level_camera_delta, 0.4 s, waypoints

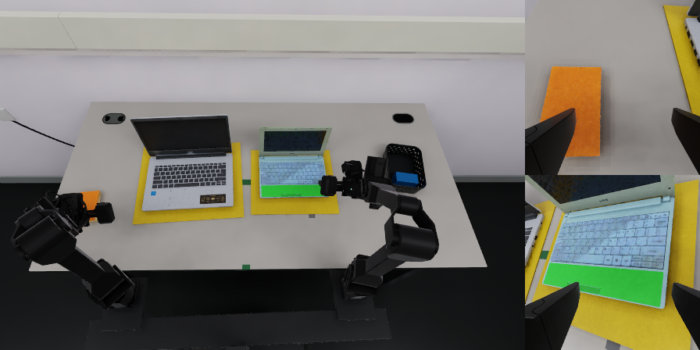R 250 888 485, -47 70 54, 88 43 21, 80. L -542 920 404, -4 68 73, 99 -5 10, 80. Camera 1000, 2 86 50, 100 -2 0

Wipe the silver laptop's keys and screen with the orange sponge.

R500500500500500500499 L448536492501497506499
